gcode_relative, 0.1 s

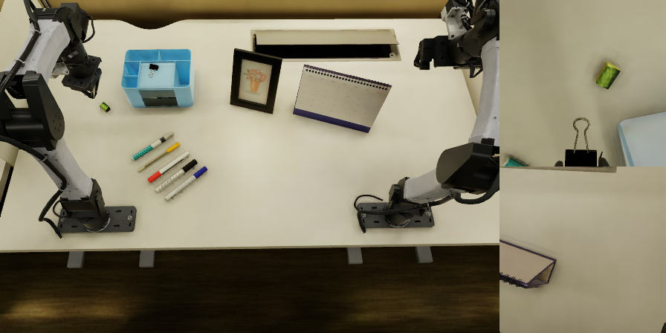R 277 -444 299, 46 -1 -89, 2 -100 2, 92. L 321 419 133, 0 7 -100, 98 -21 -1, 19. Camera -303 12 972, 42 -2 -91, -2 -100 1

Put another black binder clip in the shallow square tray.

T2 G91 G1 X2.8 Y-5.8 Z2.6 A0.1 B-0.3 C-2.7 S15.2
